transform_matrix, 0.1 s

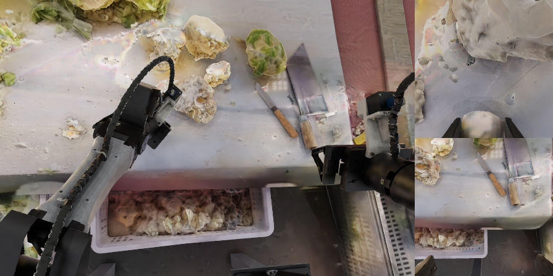R 280 -274 315, 45 1 -89, 1 -100 -1, 93. L 421 52 46, 39 -27 -88, -67 -74 -7, 40. Camera 201 39 771, 23 -16 -96, -5 -99 15
right matrix: 0.892 0.007 0.453 0.280 0.002 -1.000 0.011 -0.274 0.453 -0.009 -0.892 0.315; gripper: 0.093
left matrix: 0.634 -0.669 0.387 0.421 -0.616 -0.740 -0.271 0.052 0.468 -0.067 -0.881 0.046; gripper: 0.040

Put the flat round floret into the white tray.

right matrix: 0.891 0.007 0.453 0.280 0.003 -1.000 0.011 -0.274 0.453 -0.009 -0.891 0.315
left matrix: 0.576 -0.757 0.308 0.377 -0.701 -0.651 -0.291 0.042 0.420 -0.048 -0.906 0.042; gripper: 0.035
